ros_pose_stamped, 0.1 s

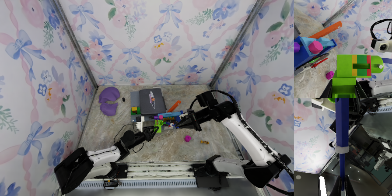R 139 -68 358, -28 92 -26, -69 -38 -62, 6. L 201 28 205, 51 -86 -1, -49 -31 81, 30. Camera -116 85 900, 62 -1 -78, -1 -100 0
right_pose: {position: {x: 0.1390, y: -0.0682, z: 0.3579}, orientation: {x: -0.759, y: 0.227, z: 0.338, w: 0.508}}
right_gripper: {position: 0.0065}
left_pose: {position: {x: 0.2005, y: 0.0283, z: 0.2050}, orientation: {x: 0.711, y: -0.030, z: 0.384, w: 0.589}}
left_gripper: {position: 0.0299}

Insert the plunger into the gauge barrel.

right_pose: {position: {x: 0.1388, y: -0.0453, z: 0.3780}, orientation: {x: -0.733, y: 0.209, z: 0.404, w: 0.507}}
right_gripper: {position: 0.0000}
left_gripper: {position: 0.0162}
